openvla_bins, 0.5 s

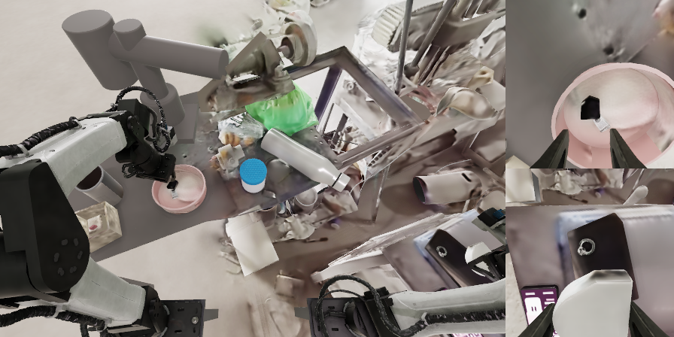R 557 219 540, -5 33 94, 93 -32 16, 67. L -245 21 634, 6 39 92, 98 17 -13, 39. Camera 623, -1 -53 -85

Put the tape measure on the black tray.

145 140 137 127 130 131 153 128 128 128 128 128 128 108
